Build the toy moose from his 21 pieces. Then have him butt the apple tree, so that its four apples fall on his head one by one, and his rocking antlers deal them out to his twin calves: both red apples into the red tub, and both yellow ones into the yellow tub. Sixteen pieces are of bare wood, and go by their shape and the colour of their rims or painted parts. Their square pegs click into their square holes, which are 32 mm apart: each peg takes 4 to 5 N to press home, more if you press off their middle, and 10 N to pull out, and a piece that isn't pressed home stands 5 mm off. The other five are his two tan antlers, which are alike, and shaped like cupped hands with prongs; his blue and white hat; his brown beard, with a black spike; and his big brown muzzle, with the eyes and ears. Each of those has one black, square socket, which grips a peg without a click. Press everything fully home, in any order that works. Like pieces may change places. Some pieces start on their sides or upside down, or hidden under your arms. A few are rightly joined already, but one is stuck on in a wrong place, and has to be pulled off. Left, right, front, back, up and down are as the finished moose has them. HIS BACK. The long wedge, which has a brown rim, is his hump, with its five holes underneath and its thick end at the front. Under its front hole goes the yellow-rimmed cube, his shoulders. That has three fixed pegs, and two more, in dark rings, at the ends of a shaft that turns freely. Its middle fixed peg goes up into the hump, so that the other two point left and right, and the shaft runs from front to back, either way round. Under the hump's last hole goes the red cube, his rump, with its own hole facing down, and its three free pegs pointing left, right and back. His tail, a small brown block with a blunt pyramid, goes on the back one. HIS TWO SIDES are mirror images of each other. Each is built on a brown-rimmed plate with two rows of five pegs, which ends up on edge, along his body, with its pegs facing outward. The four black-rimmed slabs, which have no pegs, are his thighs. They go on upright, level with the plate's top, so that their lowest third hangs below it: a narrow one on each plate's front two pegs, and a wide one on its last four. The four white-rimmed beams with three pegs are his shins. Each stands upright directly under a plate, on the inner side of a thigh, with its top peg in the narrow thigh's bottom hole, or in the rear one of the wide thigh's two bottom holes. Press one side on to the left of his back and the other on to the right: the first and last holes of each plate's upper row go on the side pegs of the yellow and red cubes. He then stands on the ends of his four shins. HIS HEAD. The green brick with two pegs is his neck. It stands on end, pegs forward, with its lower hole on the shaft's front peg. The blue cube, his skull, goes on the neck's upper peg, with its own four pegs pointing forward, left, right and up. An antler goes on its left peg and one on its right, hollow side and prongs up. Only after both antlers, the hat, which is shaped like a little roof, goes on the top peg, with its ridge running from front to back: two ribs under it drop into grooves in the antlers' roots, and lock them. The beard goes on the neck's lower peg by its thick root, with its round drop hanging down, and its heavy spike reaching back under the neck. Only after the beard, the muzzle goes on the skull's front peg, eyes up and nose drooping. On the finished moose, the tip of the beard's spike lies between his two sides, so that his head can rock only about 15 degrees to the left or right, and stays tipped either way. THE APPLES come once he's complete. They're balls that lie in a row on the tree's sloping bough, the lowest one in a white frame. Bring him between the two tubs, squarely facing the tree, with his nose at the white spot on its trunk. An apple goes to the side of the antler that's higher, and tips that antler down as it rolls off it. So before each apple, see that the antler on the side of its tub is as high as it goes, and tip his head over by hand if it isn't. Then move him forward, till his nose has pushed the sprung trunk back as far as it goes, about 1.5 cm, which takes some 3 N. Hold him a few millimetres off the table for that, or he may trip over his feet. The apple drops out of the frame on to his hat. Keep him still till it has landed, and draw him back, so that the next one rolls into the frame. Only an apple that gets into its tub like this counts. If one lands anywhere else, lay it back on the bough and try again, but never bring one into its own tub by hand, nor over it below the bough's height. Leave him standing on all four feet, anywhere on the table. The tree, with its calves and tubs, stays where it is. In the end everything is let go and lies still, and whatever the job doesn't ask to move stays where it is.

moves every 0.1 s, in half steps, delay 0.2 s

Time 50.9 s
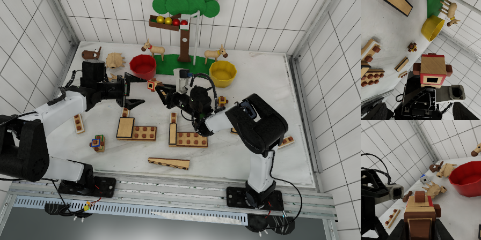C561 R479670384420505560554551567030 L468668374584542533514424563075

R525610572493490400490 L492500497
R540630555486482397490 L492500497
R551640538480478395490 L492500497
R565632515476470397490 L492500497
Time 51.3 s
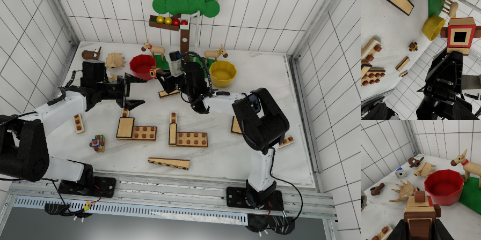C561 R482674401428536560569519570030 L468668374585542532514424563075

R574614501475462402490 L492500497
R585594480471454408490 L494500496
R592582463467450412490 L494504498
R600574439462444419490 L496508498
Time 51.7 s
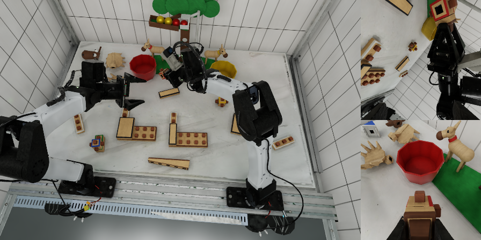C561 R491682407443566550561494579030 L468667373585542533514423562075

R603566422456438423490 L496510498
R607562402451434429490 L496510500
R610556390447432436490 L498510498
R598566387448440450490 L496510500
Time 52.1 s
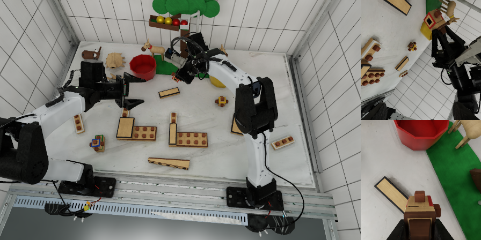C561 R502684406457584533540485590030 L468667373585542533514423562075

R580574394449448462490 L496510500
R554578412458462473490 L498510500
R533576433467474482490 L498510500
R518566451477484490490 L498510498
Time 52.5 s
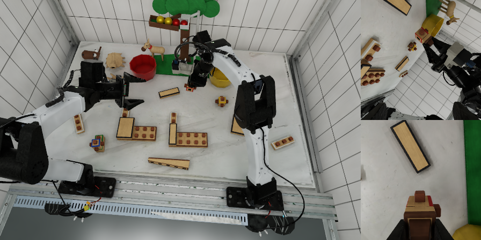C561 R514691396471595510516495599030 L468667373585542533514423562075

R513566457479490493490 L498510500
R509554465482492495490 L498510498
R506536473486494497490 L498510498
R506528473486496497490 L498510500
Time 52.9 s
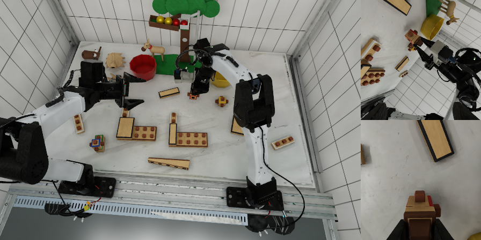C561 R516697394473596505510498599030 L468667373585542533514423562075

R506528469484496497490 L498510498
R508528467482496495490 L498510498
R508526467482496495490 L498510500
R508526467482496495490 L498510500
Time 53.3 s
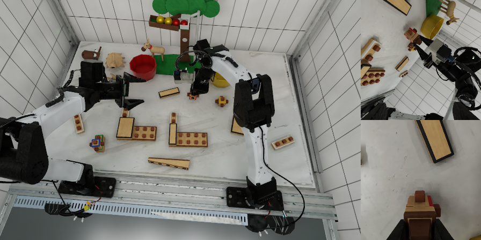C561 R516698394473596506510497599030 L468667373585542533514423562075

R508526467482496495490 L498510498
R508526467482496495490 L498510498
R508522469484498495490 L498510500
R506512475488498497490 L498510498
R503502482492500501490 L498510500
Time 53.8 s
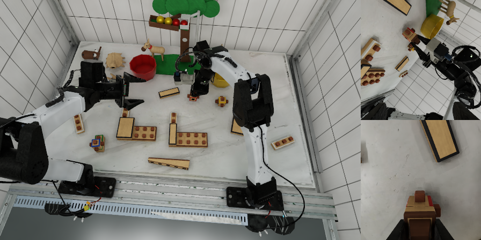C561 R516701393474597502509500600031 L468667373585542533514423562075

R503500486494500500490 L498510500
R501500488 L498510498
R501500488 L498510498
R501500488 L498510500
R501500488 L498510500
R499500488 L498510500
R499500488 L498510498
R501500488 L498510498
R501500488 L498508500
R501500488 L498510500
R499500488 L498510500
R501500488 L498508500
R501500488 L498510498
R501500488 L498510498
R499500488 L498510500
R499500488 L498510500
R499500490 L498510498
R501500490 L498508500
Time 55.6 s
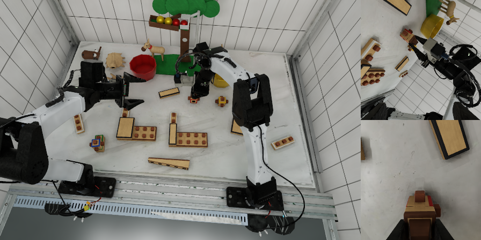C561 R516701392475597501509502600031 L468667373585542533514423562075

R499500492 L498510498
R499500492 L498510498
R499500490 L498510500
R499500492 L498510500
R499500492 L498510498
R499500492 L498510498
R499500492 L498510500
R499500492 L498510500
R499500492 L498510498
R498500494 L498510498
R498500494 L498508500
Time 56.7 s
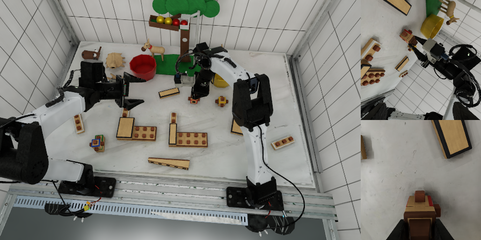C561 R517701391475597499509503600031 L468667373584542533514423562075

R500500496 L498510500
L498510500
L498510500
L498510498
R498500496 L498510498
L498508500
L498508500
L498508500
R500504498 L498508500
R500506498 L498508500
R500508500 L498508500
R498508504504500502490 L498508498
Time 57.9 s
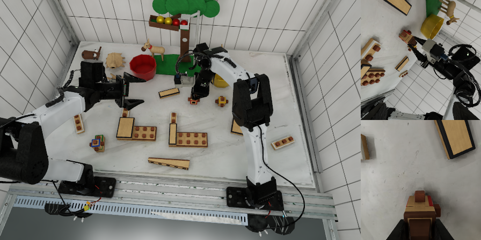C561 R517702390474597498509504600031 L468667373584542533514423562075

R496506504 L498508498
R496504504 L498504500
R498504506
R500504506
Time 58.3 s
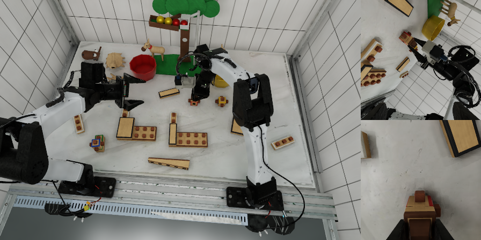C561 R517702390474596497509505599031 L467668373584543533515423562075

R500504506
R500504506
R500504506
R500504506
R498504506
R498504506
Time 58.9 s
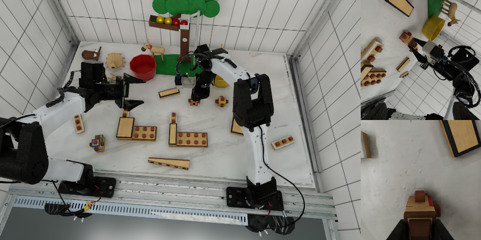C561 R517702390473596498509505599031 L467668373584543533515423562075

R500504506
R500504506
R500504506
R500504506502500500523
R500504506502500500523
R498504506502500500521
R498500506
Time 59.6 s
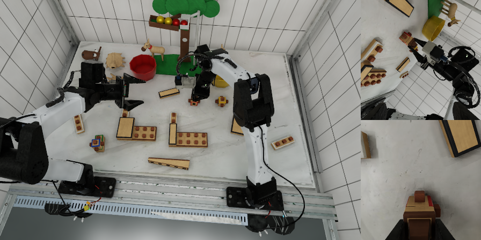C561 R517703390473596498509504600051 L467668373584543533515423562075

R500498506
R500498504
R500498504
hold
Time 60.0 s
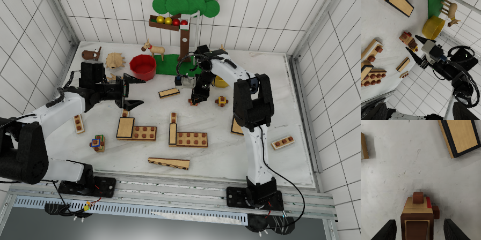C561 R517703390473596499509504600053 L467668373584543533514423562075

R500498504
hold
R500498504
R506476502
R512454499
R520430499500504500500
R528416494498508498500
R547422489498528496507
R563432481498546494507
R580446472499570492512
